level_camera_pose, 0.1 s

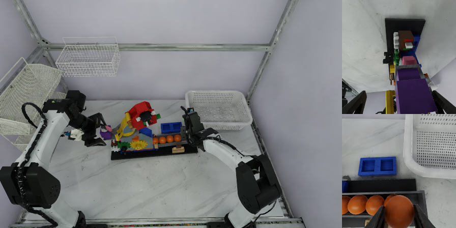R 99 757 537, -7 73 68, 100 1 10, 39. L -283 676 455, 39 90 18, -17 -13 98, 90. Camera 891, 1 76 65, 100 -1 0
R525689384493573568600501510039 L429669364539590518483487598090

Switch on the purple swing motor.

R525689384493573568600501510036 L429669364541590517484489598090
